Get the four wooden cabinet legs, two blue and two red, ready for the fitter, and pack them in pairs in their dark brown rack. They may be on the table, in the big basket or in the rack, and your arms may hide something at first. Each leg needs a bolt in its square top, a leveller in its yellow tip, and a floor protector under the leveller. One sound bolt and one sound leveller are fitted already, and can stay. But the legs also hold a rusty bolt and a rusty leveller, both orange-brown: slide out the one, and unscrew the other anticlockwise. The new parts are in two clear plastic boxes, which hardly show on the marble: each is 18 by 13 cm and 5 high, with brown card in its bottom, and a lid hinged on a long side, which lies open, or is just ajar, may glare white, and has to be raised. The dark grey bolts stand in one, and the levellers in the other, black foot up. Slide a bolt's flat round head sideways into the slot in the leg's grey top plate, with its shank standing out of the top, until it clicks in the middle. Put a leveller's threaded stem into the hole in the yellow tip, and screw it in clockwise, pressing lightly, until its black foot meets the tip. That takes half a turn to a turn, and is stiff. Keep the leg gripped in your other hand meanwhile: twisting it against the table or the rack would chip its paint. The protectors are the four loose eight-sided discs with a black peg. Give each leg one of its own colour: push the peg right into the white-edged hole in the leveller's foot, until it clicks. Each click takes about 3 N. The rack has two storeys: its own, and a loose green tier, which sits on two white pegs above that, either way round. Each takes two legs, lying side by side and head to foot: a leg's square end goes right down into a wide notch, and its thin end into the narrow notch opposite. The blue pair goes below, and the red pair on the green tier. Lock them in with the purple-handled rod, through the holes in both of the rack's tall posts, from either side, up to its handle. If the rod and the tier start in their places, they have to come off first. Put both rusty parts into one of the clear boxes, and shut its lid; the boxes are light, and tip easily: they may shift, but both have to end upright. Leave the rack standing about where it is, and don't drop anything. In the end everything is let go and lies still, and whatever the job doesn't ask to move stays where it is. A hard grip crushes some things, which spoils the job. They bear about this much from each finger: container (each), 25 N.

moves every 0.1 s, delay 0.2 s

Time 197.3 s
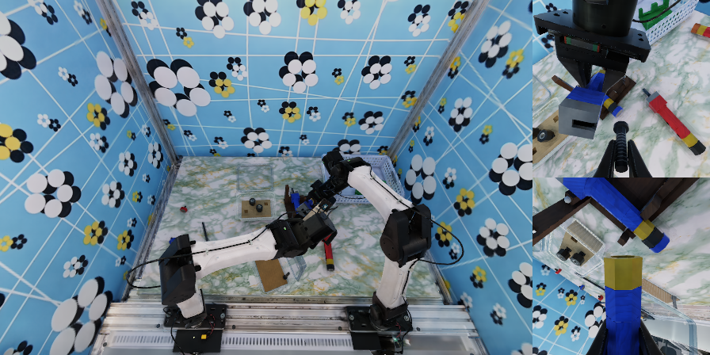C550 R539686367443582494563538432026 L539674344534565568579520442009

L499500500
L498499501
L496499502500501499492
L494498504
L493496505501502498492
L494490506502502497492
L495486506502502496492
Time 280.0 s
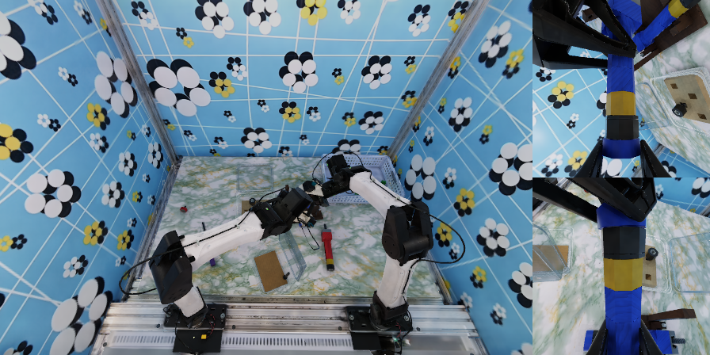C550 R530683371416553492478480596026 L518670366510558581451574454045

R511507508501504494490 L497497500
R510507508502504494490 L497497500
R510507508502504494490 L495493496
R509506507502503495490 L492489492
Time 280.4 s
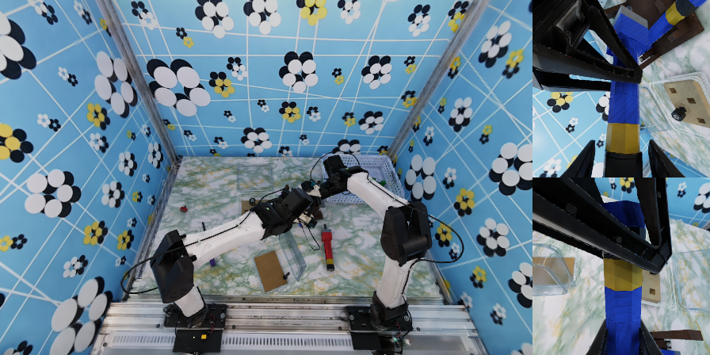C550 R529682369415551490477480595026 L518671366511558581451574454045

R507505505501502496490 L485480484
R503503502501501497490 L479469476501499500500
L481469479502498499500
L477471481499496497500
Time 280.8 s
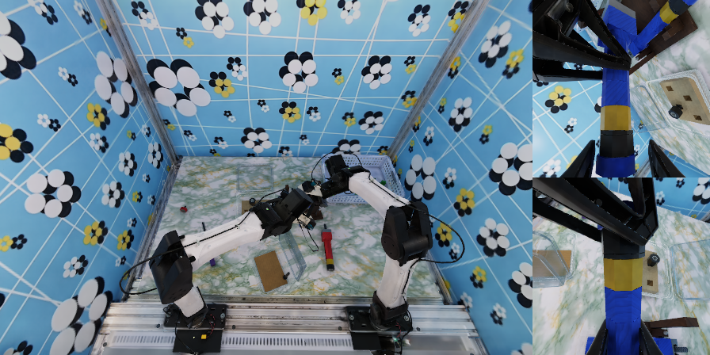C550 R531684371417555493478480596026 L517669363511559580449572453045

L473477484496494496500
R499498500498501499490 L465487488490491494500
R499498500496503498490 L460494491486489490500
R501497502493507495490 L454502497484485488500
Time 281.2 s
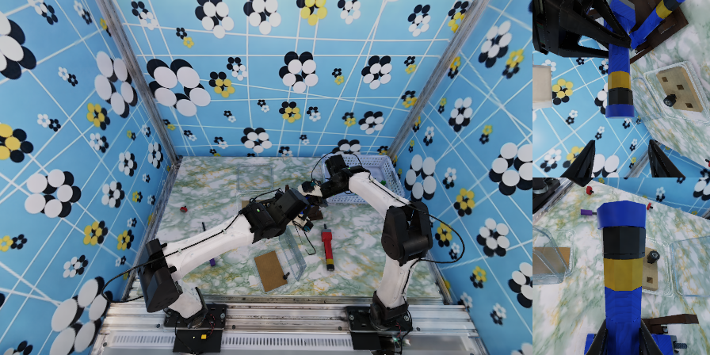C550 R531684371417556493479480596026 L511663358510561578453572449045

R502496505490511492490 L452510499483483488500
R502494505492510493490 L467508497487488491500
R502494506490511492490 L469511496488488491500
R502495505488513490490 L466514497488487491500
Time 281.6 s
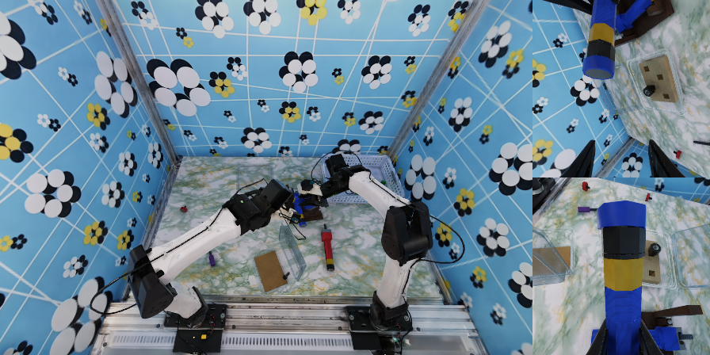C550 R533684372421561495485489598026 L498665360505571570470568433045

R501495505490511492490 L469511498491488492500
R502499505489513491490 L465514499490486493500
R504502505487515490490 L465516498490485492500
R503502505489512492490 L472514497491488493500
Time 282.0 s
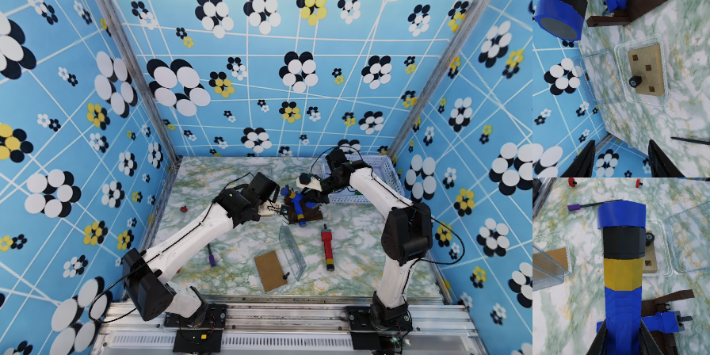C550 R534682374425567498496497600026 L489668361501577564485563424045

R503501507489514491490 L466516498491485493500
R503504508488515490490 L466516499491484491500
R502507507490513491490 L472514498493487493500
R503509508489515491490 L468516498493485493500
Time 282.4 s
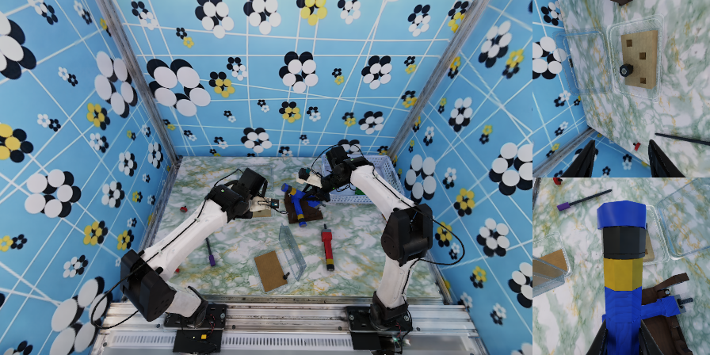C550 R536680375431573502509506599026 L480673363498582557501557418045

R505512509487517490490 L469517499492485491500
R503510509489514492490 L475514498493488492500
R503510510490515491490 L470514501494485492500
R504511509489517490490 L471518501493484491500
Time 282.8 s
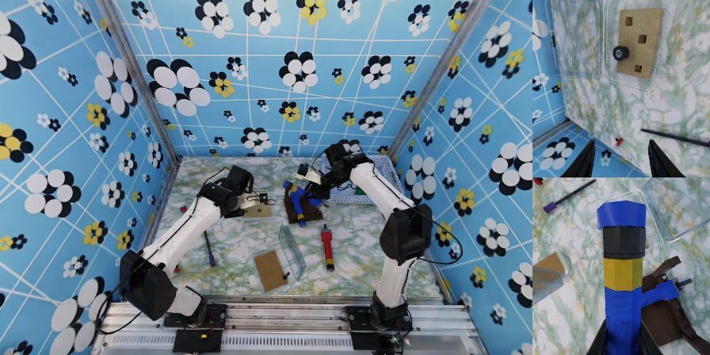C550 R538680378438578505524513596026 L469677366494586551520551416045

R503510508491514492490 L478517499493487493500
R504511510491516491490 L473520502493485492500
R506512511491518490490 L472523504493484491500
R504511510492515492490 L478520502494487493500
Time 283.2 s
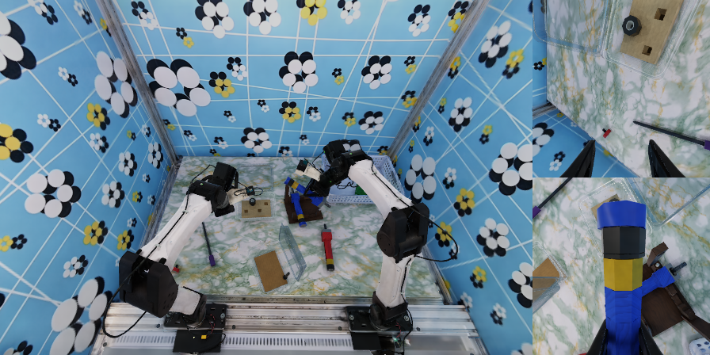C550 R540681379445583507538518591026 L460680367493588546536545418045

R504512510493517491490 L473521504494485492500
R505514511492519491490 L473521504494484491500
R503513510494516492490 L479519503495487492500
R504514512494517492490 L474521504494485492500
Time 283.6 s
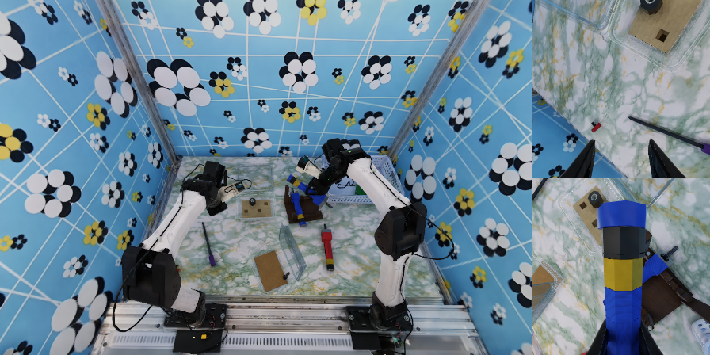C550 R542681381453588510553520582026 L451686369493591541552538424045

R506515512494518491490 L474522504495484490500
R504513512495516492490 L479519503495487491500
R505515513496517492490 L473520505496485491500
R505517512496519491490 L473520506496484490500
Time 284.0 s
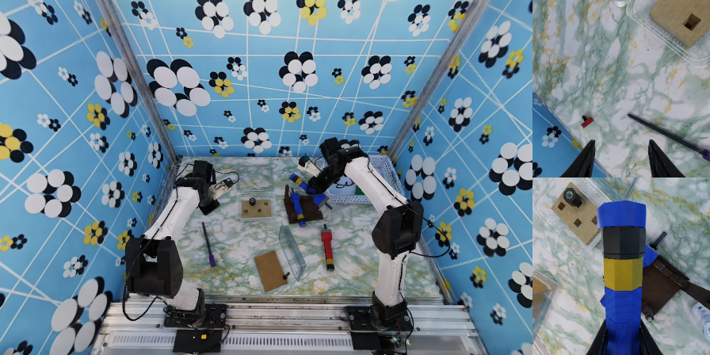C550 R544683384460591512567519572026 L441691372493593535567531433045

R504516512497516492490 L477517505497487491500
R504518513497518492490 L473518507497485491500
R505520514498519492490 L473516510498485490500
R505519513499517492490 L476513510499486491500
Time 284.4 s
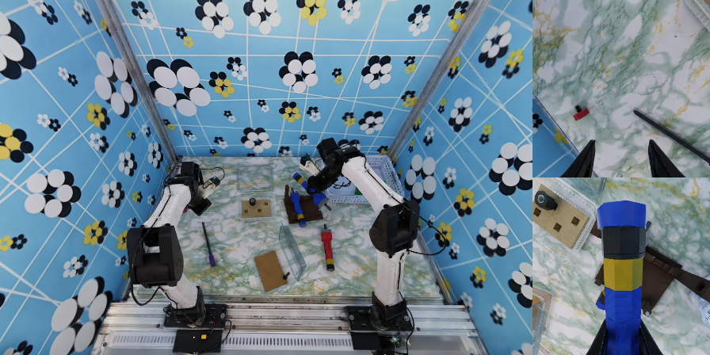C550 R546686385468594514578517560026 L433698373495595530579522443045

R505522514500518492490 L472514511499485491500
R505526515500519492490 L472514511499485490500
R504528514500517492490 L473512512499486490500
R505534513500517492490 L470515511499485490500
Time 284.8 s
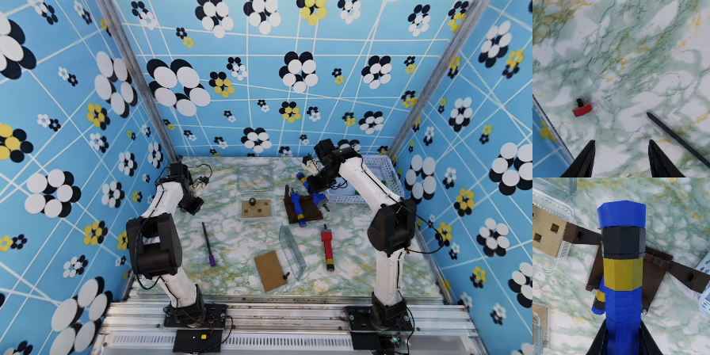C550 R547688387477596518588513546026 L423703376498596527589515456045

R504535512500516492490 L473515510499486490500
R504533511501515493490 L477513509499488491500
R503531512502514494490 L480512508499490492500
R502530511502512494490 L485509506500492493500
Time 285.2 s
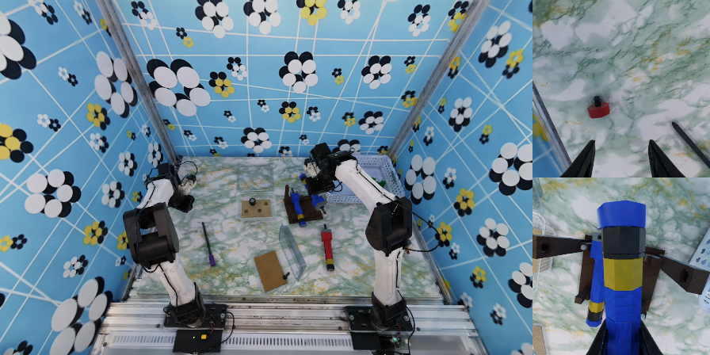C550 R549695388484597519594509533026 L413709380501597526595507471045

R502529511502511495490 L488507505500493493500
R501528510502509495490 L491505503500495495500
R501526509502507495490 L494503502500497496500
R501524508502506495490 L497502501499498497500
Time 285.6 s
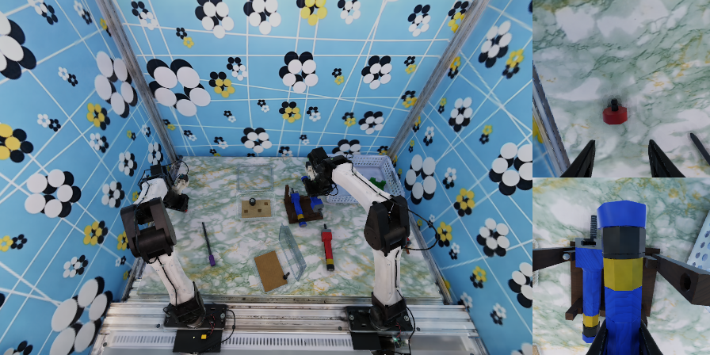C550 R549700389489597521597506523026 L408711381503597526598502479045

R500523507502505496490 L498502501499498497500
R500522507501504496490 L498502500499498497500
R500522506501504496490 L499503498499499497500
R500521506501503496490 L500502498499499497500
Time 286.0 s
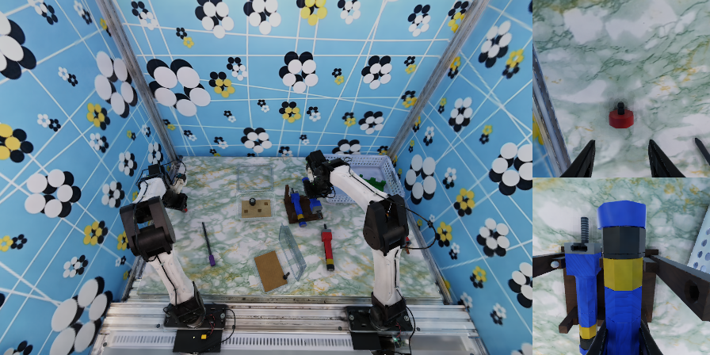C550 R550703390491597522598505519026 L407712382504596526598501480045

R501519505501503496490 L500502498499500497500
R501517505501502496490 L500502498
R501516504501502496490 L500502498
R500516504501501496490 L500502498
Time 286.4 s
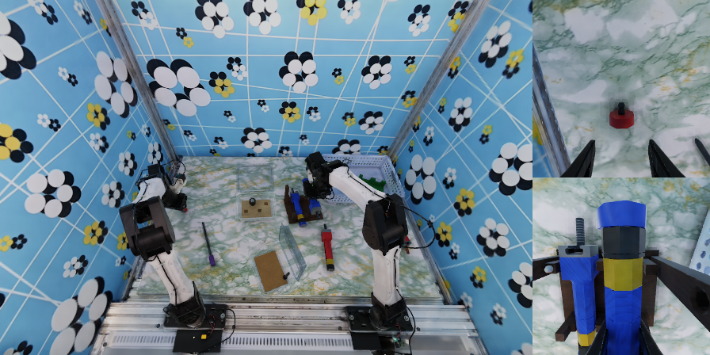C550 R550705390492597523598504518026 L407712382505596527598501481045

R501515503500501496490 L501501498
R500514504501501496490 L502501498
R500512503500501497490 L501500498
R501508502
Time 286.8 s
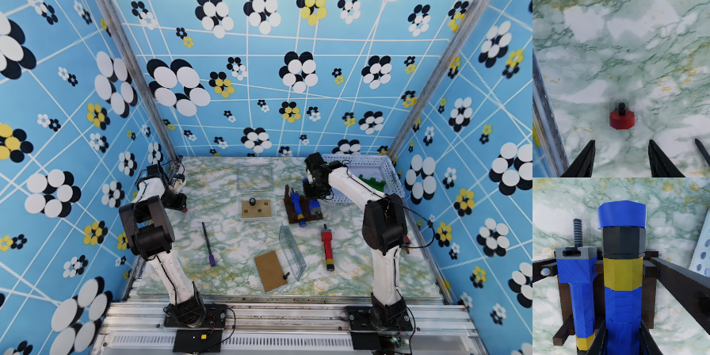C550 R550707391493597523598503517026 L407712382506596526598499481045

R501503501
hold
hold
hold
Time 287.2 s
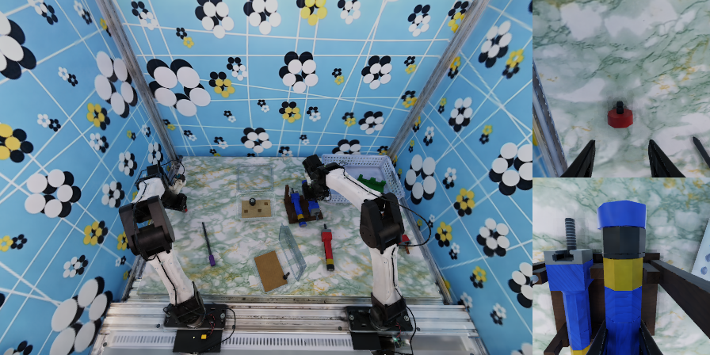C550 R550709391495597523599501517026 L407712382507596525598498481045

hold
R501501499 L500503501
R501502499 L500506501
R501506500 L500513502500499501500
R501508501 L500520503
R501509502 L500525502
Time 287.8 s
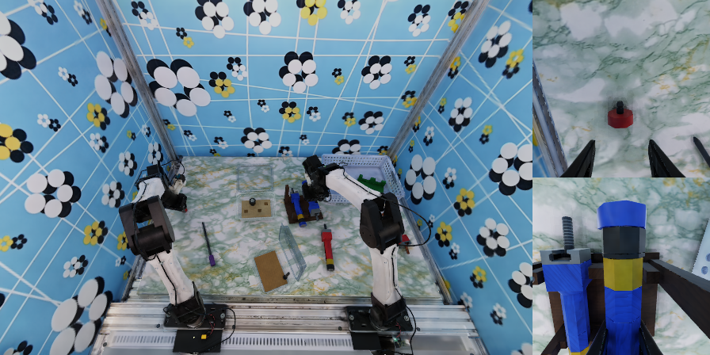C550 R550710391496597523599501516026 L407713382507596526598498481045

R501510502 L501528500
R501510503 L502525500
R501511503 L502521501
R501513503 L502516501
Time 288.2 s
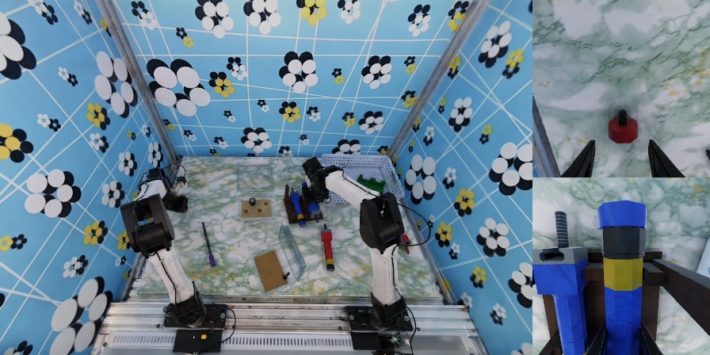C550 R550713391496597523599501516026 L406719383507596526598498481045

R500514502 L502513500
R500512502 L502510499
R500510503 L503509498
R501509503 L503508497
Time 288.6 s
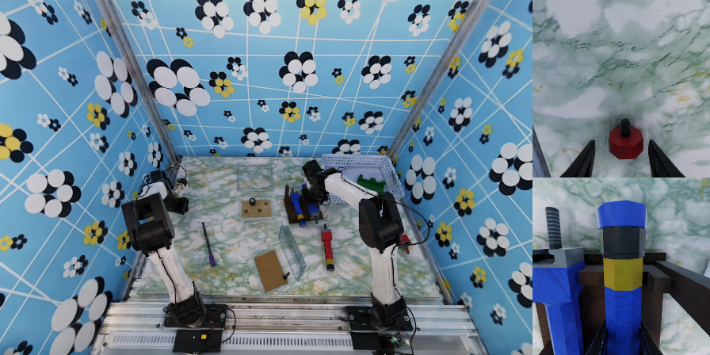C550 R550716391496597523599501516026 L406721384506596527598499481045

R501510503 L503508496
R501511502 L503508496
R501510502 L502507496
R501509501 L500504498
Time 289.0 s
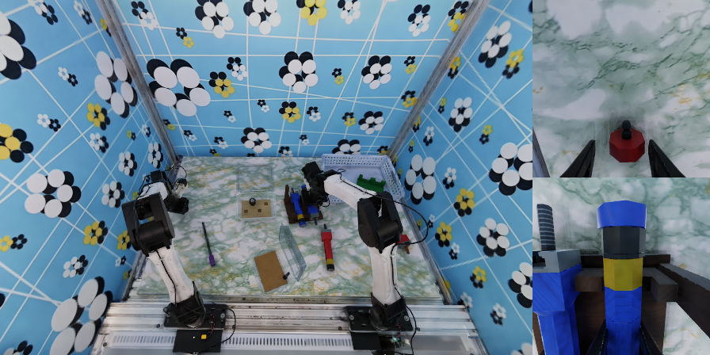C550 R550718391495597524599501516026 L406722383506596527598499481045

R501507501
R501505501
R501505501 L501500500499500500460
R501505501 L502500500499500500460
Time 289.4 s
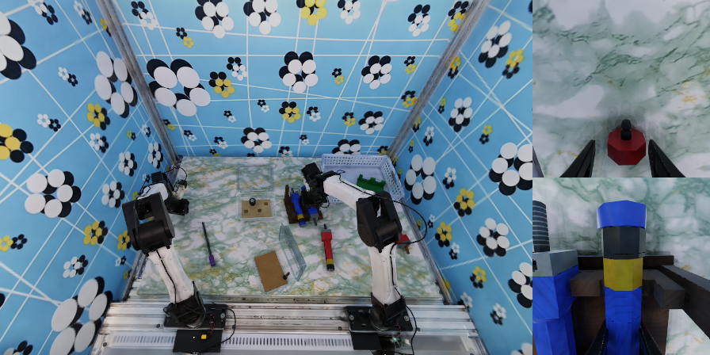C550 R550719391495597523599501516026 L406723383505596526598499482045

R501505501 L502500500499500500472
R501505501 L501500500499500500472
R501505501 L501500500499501500472
R500505501
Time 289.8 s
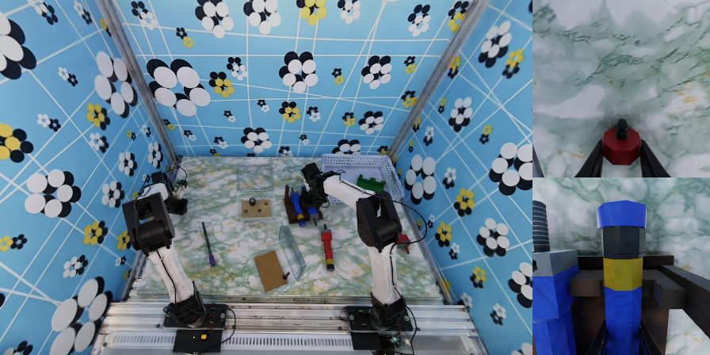C550 R550719391495597523599501516026 L406723383505597526599499483029

R499505501
R499505500
R499505500
R499505501
R500505501
R500505501
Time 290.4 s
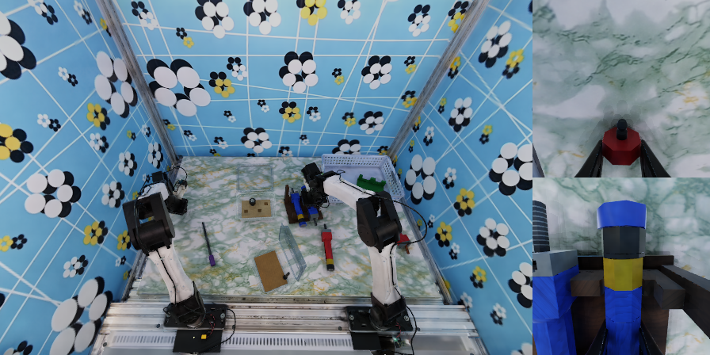C550 R550719391495597523599501516026 L406723383505597525598500483029

R499505500
R499505500500500500514
R499505501500500500514
R500505501500500500513
R501503499
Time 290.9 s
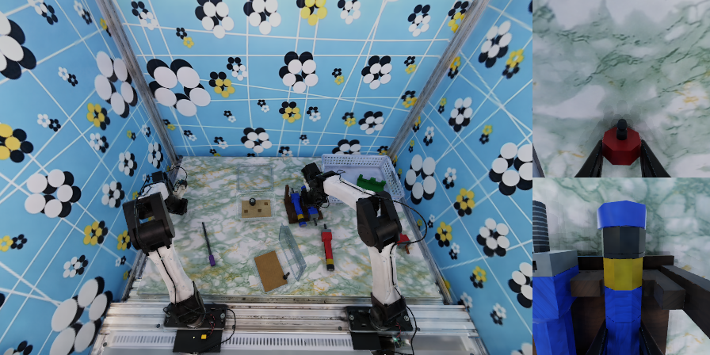C550 R550720391495597524599501516038 L406723383505597525598500482029

R501501498
R501500497
R501495497
R501490497
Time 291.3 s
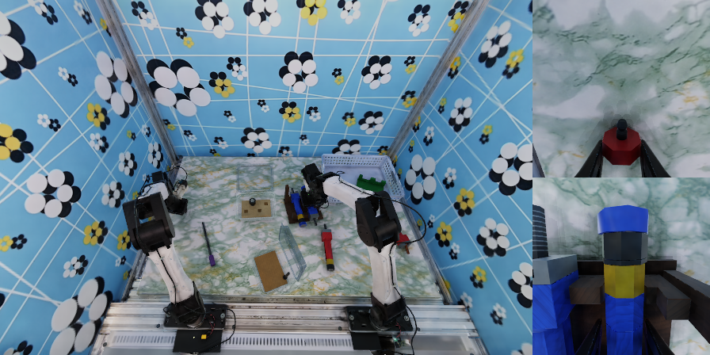C550 R550721392495597525599501516039 L406723383505597525598500482029

R501476497
R500462499
R502453498 L501497500
R504449495503500501500 L501495500
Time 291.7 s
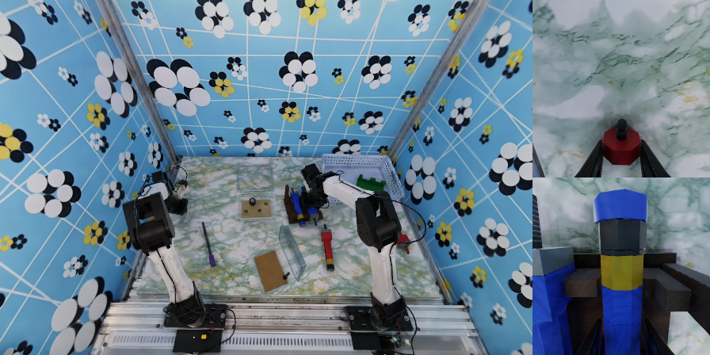C550 R550719390496598522599500516039 L406723383505597525598500482029

R514449486505501501500 L501489500
R520446484507501502500 L499483501
R531449487510504502500 L498482502
R540455492510506502500 L496482503
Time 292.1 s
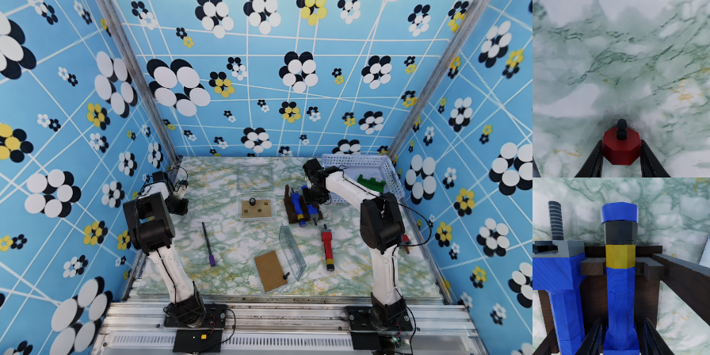C550 R552709387496597523599501516039 L407723382507597523598498482029

R541464497509506501500 L497483502503499501490
R541470505510507501500 L497485502503499502490
R540473511511507500500 L496485504504499502490
R542475513511508500500 L495484505504499502490
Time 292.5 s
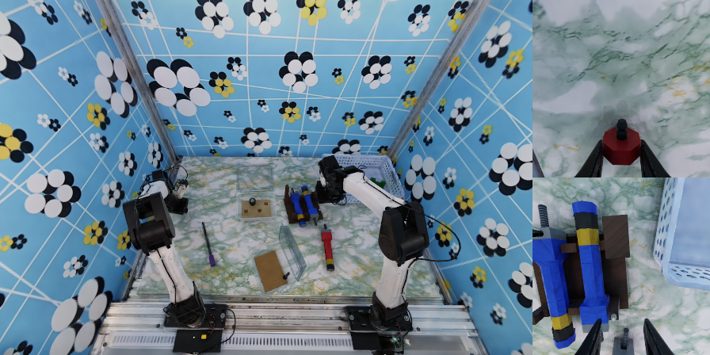C550 R566700385497596529600501507039 L407722382508597521598496482029

R543476517511509500500 L495484505504499502490
R543477520512509500500 L495484505504499502490
R542478522512508500500 L495485505505499502490
R541480523512508499500 L495486504504499502490
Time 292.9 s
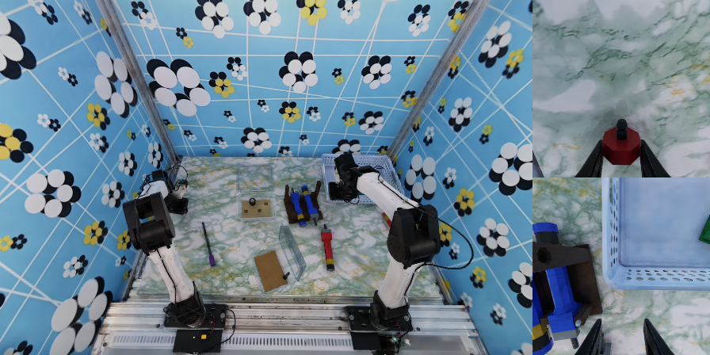C550 R578699389500594534600501497039 L407721382508597521598496482029

R541481525511508499500 L496487504504499502490
R540483527511508498500 L497489504504499502490
R540487530511507498500 L497493503503499502490
R540490533510507498500 L498498502
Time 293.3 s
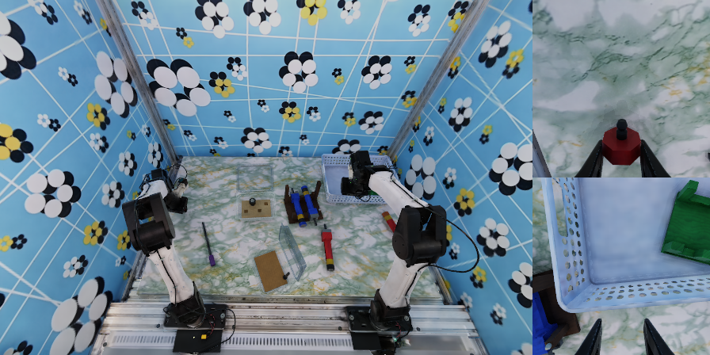C550 R591697394504592540599501486039 L407719382507597524598498481029

R540492534510507498500 L499502500
R540492535510506497500 L499503499
R540491536510506497500 L499503498
R540491536510506497500 L499503497
